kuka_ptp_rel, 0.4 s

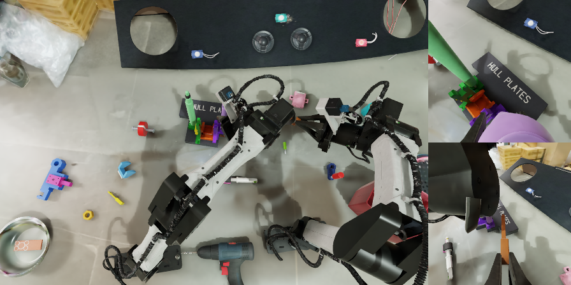R joints -35 85 63 -62 -70 -83, 304 -252 228, 57 75 -34, 79 -61 -2, 8. L joints -53 127 112 -64 -50 -76, 383 -62 159, 68 37 -63, 48 -88 0, 37. Camera 87 17 829, 30 -5 -95, -15 -99 0

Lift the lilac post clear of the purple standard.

R: GRIP(0.0)
L: PTP_REL {A1 0.00, A2 -0.04, A3 -0.07, A4 0.04, A5 -0.16, A6 -0.01}
L: GRIP(0.0)
